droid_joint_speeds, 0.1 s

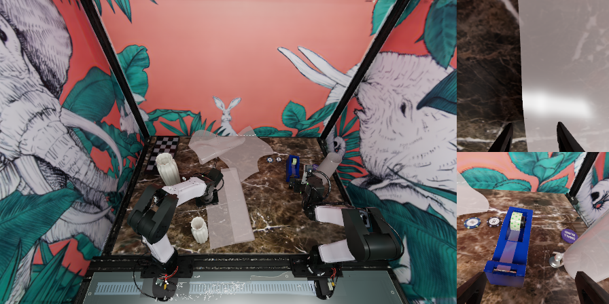R joints 4 83 20 41 14 -2, 372 -319 97, 91 -20 -36, -16 -98 14, 97. L joints -32 96 55 -41 -7 -41, 271 157 20, 17 2 -98, 16 -99 1, 47. Camera -134 79 882, 65 -2 -76, -1 -100 2

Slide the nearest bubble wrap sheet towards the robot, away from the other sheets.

[0.00, 0.00, 0.00, 0.00, 0.00, 0.00, 0.01, 0.00, 0.00, 0.00, 0.00, 0.00, 0.00, 0.53]
